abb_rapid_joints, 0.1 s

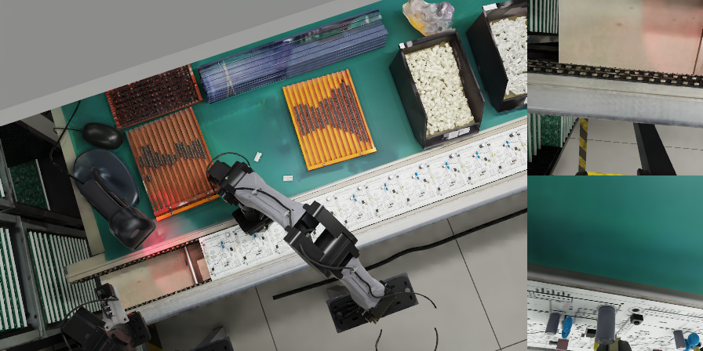R joints 32 127 91 -75 -6 14, 262 -42 20, -38 -9 -92, 27 -96 -2, 7. L joints 36 58 42 -65 5 30, 142 320 104, 17 2 -99, 9 -100 0, 30. Camera 149 -5 1337, 18 -6 -98, -33 -94 0
T_ROB_R: MoveAbsJ [31.5,126.9,91.0,-75.4,-6.4,14.4], vmax, fine, tool0;
T_ROB_R: g_MoveTo 7.0;
T_ROB_L: MoveAbsJ [35.5,57.6,41.9,-65.1,5.4,30.2], vmax, fine, tool0;
T_ROB_L: g_MoveTo 30.0;

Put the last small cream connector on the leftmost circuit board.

T_ROB_R: MoveAbsJ [31.4,127.6,90.7,-78.3,-6.6,14.2], vmax, fine, tool0;
T_ROB_R: g_MoveTo 2.1;
